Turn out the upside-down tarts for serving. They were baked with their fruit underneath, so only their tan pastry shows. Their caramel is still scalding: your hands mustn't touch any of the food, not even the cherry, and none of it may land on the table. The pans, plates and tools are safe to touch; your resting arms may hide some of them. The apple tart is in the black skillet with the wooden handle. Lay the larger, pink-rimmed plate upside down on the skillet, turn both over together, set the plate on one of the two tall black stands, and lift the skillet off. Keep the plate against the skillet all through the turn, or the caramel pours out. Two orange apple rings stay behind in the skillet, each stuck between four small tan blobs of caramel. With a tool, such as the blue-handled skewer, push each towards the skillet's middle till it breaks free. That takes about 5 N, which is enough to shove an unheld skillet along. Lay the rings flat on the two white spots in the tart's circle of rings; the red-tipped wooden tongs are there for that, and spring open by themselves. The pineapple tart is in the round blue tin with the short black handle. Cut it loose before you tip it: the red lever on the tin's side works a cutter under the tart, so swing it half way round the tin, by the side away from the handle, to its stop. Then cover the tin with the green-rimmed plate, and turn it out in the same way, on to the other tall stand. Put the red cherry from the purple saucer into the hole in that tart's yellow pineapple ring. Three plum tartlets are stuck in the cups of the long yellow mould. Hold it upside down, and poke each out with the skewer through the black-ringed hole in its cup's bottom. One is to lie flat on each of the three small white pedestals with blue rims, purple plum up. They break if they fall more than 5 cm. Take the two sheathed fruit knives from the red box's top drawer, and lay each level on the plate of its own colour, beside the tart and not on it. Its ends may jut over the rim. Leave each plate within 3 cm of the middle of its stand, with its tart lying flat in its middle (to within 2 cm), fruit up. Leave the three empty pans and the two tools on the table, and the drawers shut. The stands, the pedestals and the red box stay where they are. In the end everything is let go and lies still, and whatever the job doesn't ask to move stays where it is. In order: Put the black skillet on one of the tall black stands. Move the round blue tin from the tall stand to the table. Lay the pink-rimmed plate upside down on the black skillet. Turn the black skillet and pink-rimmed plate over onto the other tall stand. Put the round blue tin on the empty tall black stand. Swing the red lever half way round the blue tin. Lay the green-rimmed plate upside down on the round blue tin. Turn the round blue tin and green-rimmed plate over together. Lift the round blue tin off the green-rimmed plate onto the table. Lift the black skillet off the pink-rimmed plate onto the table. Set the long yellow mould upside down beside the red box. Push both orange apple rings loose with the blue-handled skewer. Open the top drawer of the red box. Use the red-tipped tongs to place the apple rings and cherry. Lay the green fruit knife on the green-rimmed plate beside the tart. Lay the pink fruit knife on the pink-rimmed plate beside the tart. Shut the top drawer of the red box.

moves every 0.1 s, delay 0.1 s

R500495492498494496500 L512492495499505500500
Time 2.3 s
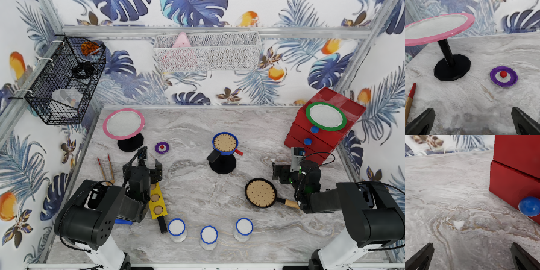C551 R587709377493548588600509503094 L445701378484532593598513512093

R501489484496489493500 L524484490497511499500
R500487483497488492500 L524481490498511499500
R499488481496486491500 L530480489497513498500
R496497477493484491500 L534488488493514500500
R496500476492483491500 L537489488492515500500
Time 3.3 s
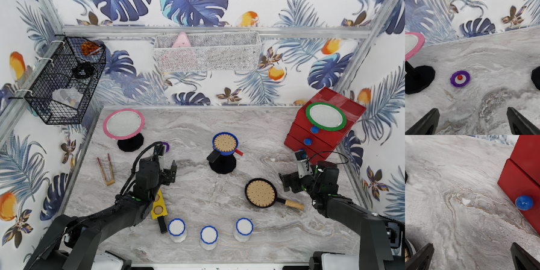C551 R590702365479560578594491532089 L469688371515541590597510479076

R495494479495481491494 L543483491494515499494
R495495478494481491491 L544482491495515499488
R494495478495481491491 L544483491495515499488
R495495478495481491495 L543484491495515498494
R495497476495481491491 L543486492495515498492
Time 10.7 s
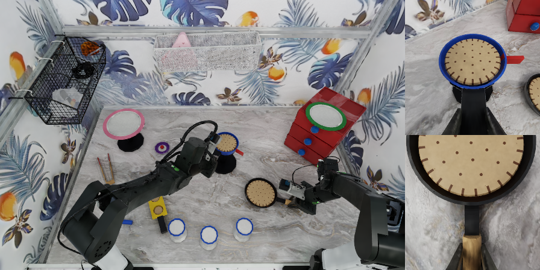C551 R586716340459590514534501594020 L514685372551557564578501437028

R500501499500500500481
R500496499 L500493499
R500491499 L499486500
R500487499 L498475502500499500490
R500483500 L496466504501498499490
R500481501 L490458512502495498490
R500480501 L485453520503492498490
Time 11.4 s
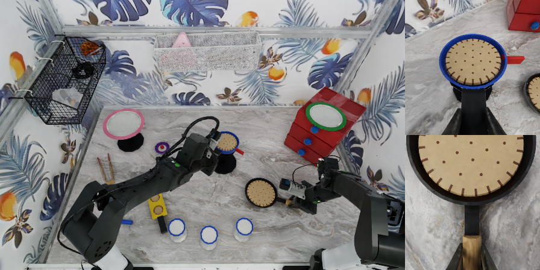C551 R586714340459590513534502594020 L514681373550561562578501437028

R500482500 L481454522503491497490
R499483499 L475465528504489497490
R499483499 L472480531502487498490
R500482499 L470490534501486499490
R500485500 L473503535501486499490
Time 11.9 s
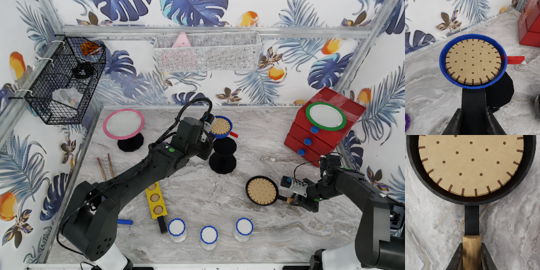C551 R586710340459590513534502594020 L506671384542559569585501447028

R500488500 L475513533502487498490
R500491500 L477518532503487498490
R500491500 L480521531505488497490
R500491501 L482524529506489497490
R500491501 L483527527506490497490
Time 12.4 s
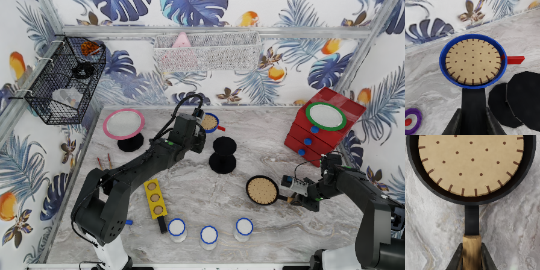C551 R586709339459590512534503594020 L499683394531562572592501460027

R500491502 L484528526506491497490
R500491502 L484527526506491496490
R500491502 L485526525507491496490
R500491502 L487526522507492496490
R500491502 L489524519507493497490
